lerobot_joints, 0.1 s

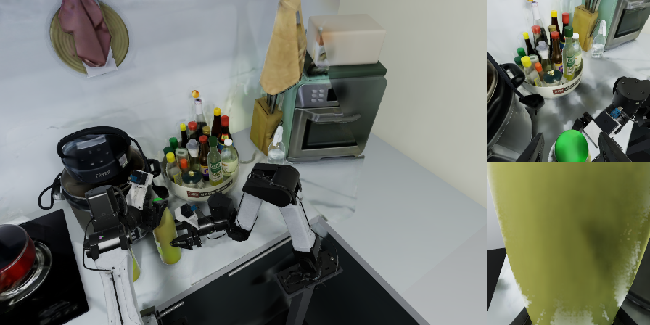R joints 43 112 33 71 -37 -5, 249 118 116, 17 98 -10, 98 -17 0, 55. L joints -2 48 52 -36 42 22, 248 127 291, 60 -69 -40, -75 -66 1, 53. Camera -370 167 973, 65 -32 -68, -44 -90 0
{"right_j1.pos": 42.8, "right_j2.pos": 111.7, "right_j3.pos": 33.0, "right_j4.pos": 71.3, "right_j5.pos": -37.1, "right_j6.pos": -5.1, "right_grip.pos": 58, "left_j1.pos": -2.2, "left_j2.pos": 47.7, "left_j3.pos": 51.9, "left_j4.pos": -36.2, "left_j5.pos": 42.0, "left_j6.pos": 22.0, "left_grip.pos": 56}

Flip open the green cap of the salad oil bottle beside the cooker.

{"right_j1.pos": 42.7, "right_j2.pos": 111.6, "right_j3.pos": 33.1, "right_j4.pos": 70.3, "right_j5.pos": -36.9, "right_j6.pos": -5.1, "right_grip.pos": 15, "left_j1.pos": -2.6, "left_j2.pos": 47.6, "left_j3.pos": 50.4, "left_j4.pos": -33.8, "left_j5.pos": 41.2, "left_j6.pos": 20.9, "left_grip.pos": 54}
